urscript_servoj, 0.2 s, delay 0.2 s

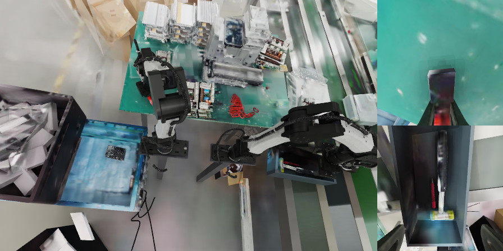R joints -95 100 78 -64 1 3, -30 -483 104, -1 -6 -100, -99 14 1, 93. L joints 21 86 46 -42 -2 -12, 240 254 31, 11 8 -99, 55 -84 -1, 19. Camera -263 169 875, 40 -12 -91, 6 -99 16
servoj([-1.6569, 1.7409, 1.3541, -1.1251, 0.0095, 0.0558]) # right
rq_move(2) # right
servoj([0.3639, 1.5026, 0.7962, -0.7328, -0.0390, -0.2107]) # left
rq_move(204) # left

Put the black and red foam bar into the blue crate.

rq_move(0) # right
servoj([0.3573, 1.4448, 0.8795, -0.8462, -0.0362, -0.2177]) # left
rq_move(215) # left
